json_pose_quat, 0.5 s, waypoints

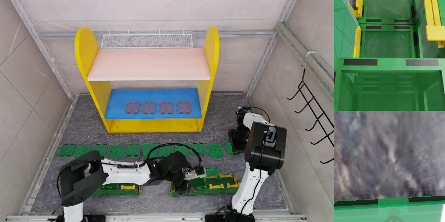R 346 -395 24, -3 2 -100, -100 2 3, 70. L 156 -164 79, 3 -74 -67, -100 -4 0, 81. Camera -123 -52 888, 64 0 -77, -1 -100 -1
{"right": {"position": [0.346, -0.395, 0.024], "rotation": [0.005, 0.701, -0.713, -0.018], "gripper": 0.070}, "left": {"position": [0.156, -0.164, 0.079], "rotation": [0.282, 0.659, -0.632, 0.294], "gripper": 0.081}}

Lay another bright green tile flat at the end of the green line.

{"right": {"position": [0.345, -0.393, 0.018], "rotation": [0.010, 0.704, -0.710, -0.013], "gripper": 0.059}, "left": {"gripper": 0.068}}
